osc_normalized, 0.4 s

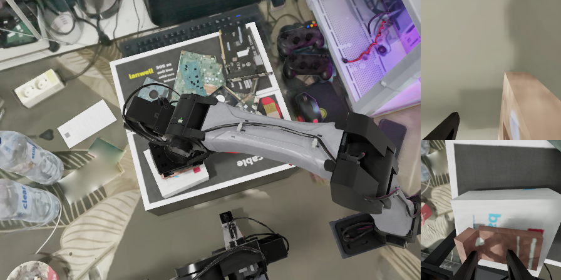R 250 84 285, -3 22 -98, 9 -97 -22, 35. L 18 0 15, -1 -1 -100, 1 -100 1, 75. Camera 81 56 1038, 25 -7 -97, -28 -96 0

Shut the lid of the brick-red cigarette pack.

[-0.004, 0.001, 0.001, -0.008, 0.002, 0.000, 0.21, -0.002, -0.001, -0.003, 0.000, 0.005, 0.000, -0.41]
